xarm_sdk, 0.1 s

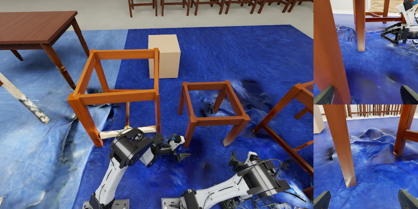R 221 -521 97, 95 -27 -14, -27 -96 -2, 92. L 272 -222 112, 13 -98 -15, -99 -13 2, 92. Camera -68 -62 879, 65 -1 -76, -3 -100 -1
right.set_servo_cartesian([221.1, -520.6, 97.3, -172.4, -82.2, -23.4])
right.set_gripper_position(850)
left.set_servo_cartesian([272.3, -222.0, 111.8, 172.7, -81.4, -75.4])
left.set_gripper_position(850)

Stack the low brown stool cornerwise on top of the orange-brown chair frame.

right.set_servo_cartesian([224.3, -517.7, 96.6, -173.7, -82.1, -22.3])
left.set_servo_cartesian([273.0, -215.1, 111.9, 172.4, -81.5, -74.0])
